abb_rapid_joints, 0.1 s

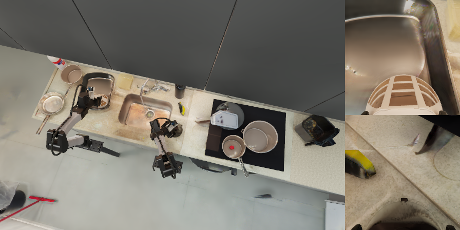R joints 33 74 33 -28 55 66, 268 -300 101, 61 -57 -54, -69 -72 -1, 72. L joints 2 71 36 -8 -1 -2, 345 328 120, 73 5 -68, 9 -100 2, 61. Camera -70 -366 1477, 29 7 -95, 24 -97 0
T_ROB_R: MoveAbsJ [33.0,74.2,32.5,-27.9,54.7,66.1], vmax, fine, tool0;
T_ROB_R: g_MoveTo 71.9;
T_ROB_L: MoveAbsJ [2.4,70.6,35.8,-8.2,-1.4,-2.5], vmax, fine, tool0;
T_ROB_L: g_MoveTo 61.3;

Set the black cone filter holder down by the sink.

T_ROB_R: MoveAbsJ [33.3,73.9,31.9,-29.6,57.5,67.1], vmax, fine, tool0;
T_ROB_R: g_MoveTo 84.5;
T_ROB_L: MoveAbsJ [2.7,72.7,33.9,-4.4,-2.0,-1.6], vmax, fine, tool0;
T_ROB_L: g_MoveTo 20.8;
